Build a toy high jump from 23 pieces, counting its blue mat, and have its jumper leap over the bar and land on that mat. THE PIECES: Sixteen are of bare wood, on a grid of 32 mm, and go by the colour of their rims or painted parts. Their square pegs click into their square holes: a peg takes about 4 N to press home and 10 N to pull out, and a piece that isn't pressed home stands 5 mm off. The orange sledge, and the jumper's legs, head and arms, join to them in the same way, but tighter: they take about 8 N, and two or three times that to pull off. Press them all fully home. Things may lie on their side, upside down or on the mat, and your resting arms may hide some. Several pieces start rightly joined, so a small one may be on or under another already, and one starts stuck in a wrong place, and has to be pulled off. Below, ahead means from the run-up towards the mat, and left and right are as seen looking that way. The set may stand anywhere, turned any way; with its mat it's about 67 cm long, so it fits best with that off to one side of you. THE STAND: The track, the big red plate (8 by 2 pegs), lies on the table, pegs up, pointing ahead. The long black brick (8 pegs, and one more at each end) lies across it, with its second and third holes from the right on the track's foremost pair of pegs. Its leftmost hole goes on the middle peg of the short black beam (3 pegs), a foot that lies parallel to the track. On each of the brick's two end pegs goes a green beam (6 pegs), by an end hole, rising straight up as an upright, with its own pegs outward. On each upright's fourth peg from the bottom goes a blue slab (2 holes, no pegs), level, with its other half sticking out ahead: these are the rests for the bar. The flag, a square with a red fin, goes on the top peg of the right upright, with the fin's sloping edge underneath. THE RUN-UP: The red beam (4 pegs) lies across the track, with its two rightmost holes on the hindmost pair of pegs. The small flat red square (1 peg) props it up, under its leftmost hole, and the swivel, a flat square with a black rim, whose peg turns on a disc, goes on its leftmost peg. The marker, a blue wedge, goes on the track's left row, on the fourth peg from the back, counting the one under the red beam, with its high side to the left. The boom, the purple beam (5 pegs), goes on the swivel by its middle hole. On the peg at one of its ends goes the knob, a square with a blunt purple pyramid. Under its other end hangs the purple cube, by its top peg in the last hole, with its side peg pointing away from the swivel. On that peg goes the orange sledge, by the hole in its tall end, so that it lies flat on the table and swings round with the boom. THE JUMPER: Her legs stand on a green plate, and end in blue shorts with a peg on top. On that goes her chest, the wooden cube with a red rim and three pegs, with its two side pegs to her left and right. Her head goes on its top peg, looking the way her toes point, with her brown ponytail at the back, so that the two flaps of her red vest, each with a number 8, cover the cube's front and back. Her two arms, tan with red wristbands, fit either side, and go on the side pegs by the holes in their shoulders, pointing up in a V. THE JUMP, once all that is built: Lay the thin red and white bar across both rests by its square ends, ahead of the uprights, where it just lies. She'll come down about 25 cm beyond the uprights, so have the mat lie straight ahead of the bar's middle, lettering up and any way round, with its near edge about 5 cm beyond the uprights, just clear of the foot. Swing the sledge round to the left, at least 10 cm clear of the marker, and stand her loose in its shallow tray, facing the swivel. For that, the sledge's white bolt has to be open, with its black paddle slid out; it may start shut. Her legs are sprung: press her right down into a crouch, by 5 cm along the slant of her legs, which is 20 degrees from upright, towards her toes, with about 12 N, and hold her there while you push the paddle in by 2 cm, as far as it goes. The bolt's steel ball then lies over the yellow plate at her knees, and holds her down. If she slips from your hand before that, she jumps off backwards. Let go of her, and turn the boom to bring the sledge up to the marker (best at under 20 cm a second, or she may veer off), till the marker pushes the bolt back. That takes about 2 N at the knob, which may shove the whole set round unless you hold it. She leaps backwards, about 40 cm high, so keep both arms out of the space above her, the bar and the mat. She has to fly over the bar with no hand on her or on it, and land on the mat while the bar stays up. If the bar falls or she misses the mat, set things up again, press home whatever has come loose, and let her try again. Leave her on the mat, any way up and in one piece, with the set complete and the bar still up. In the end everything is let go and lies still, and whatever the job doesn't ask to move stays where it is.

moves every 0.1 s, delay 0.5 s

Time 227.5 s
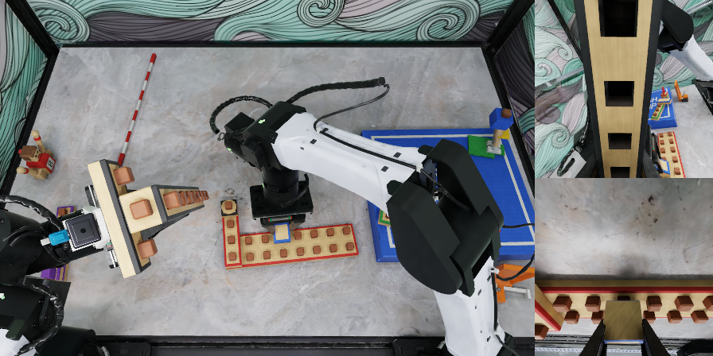C563 R507668306504597474599499512030 L474608295595493531531542415031

R503524505
R503522505
R502521505
R502512502501500499490
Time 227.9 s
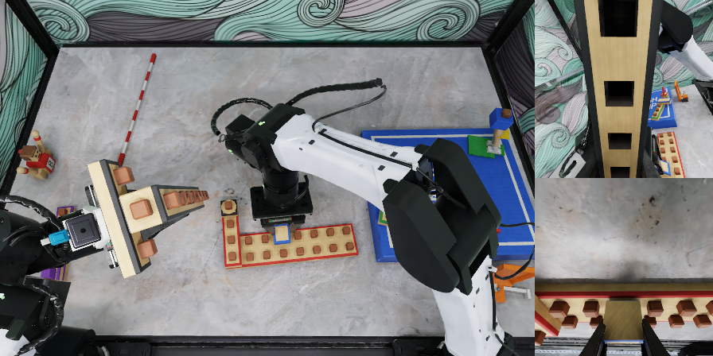C563 R507669305504596474599499512030 L474608295595493531531542415031

R500505501500500500490
R500500500
R500494499500501501490
R500494499
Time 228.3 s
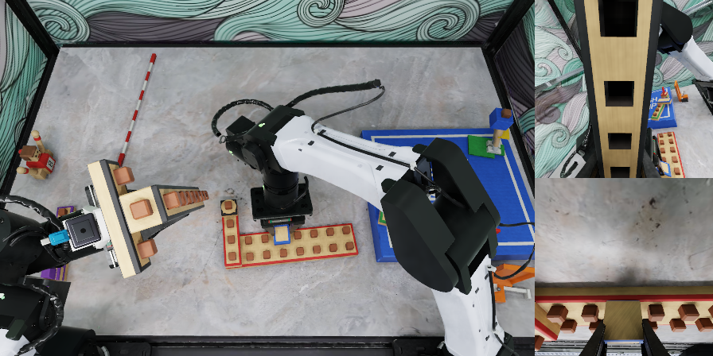C563 R507670306504596474599499511030 L474608295595493531531542415031

R500495500
R500497500
R500499500
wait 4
R500499500500500501522
R500499500500500501522
R501499500501500501516
hold
hold
R500497501
R499493503
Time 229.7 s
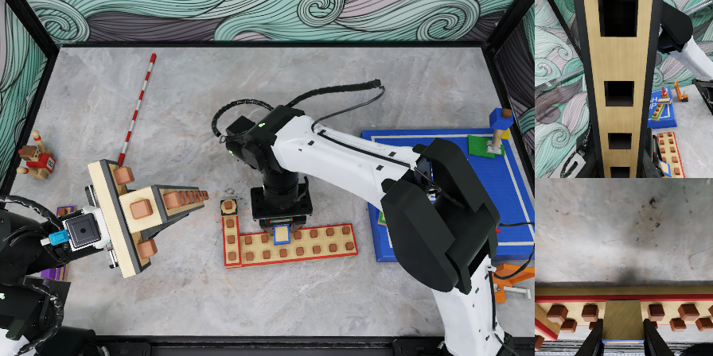C563 R507670306504596474599499511043 L474608295595493531531542415031

R499490503
R500482505
R499474507
R498467512500497502500
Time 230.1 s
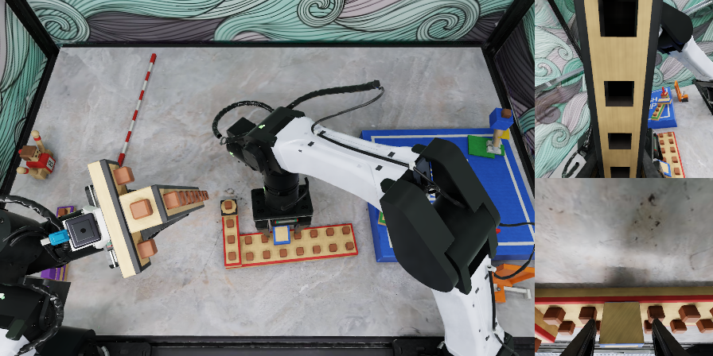C563 R507671305504596473599499511051 L474608295595493531531542415031

R498466514500494503500
R499473517500488505500
R498482518499484507500
R497490520500479509500
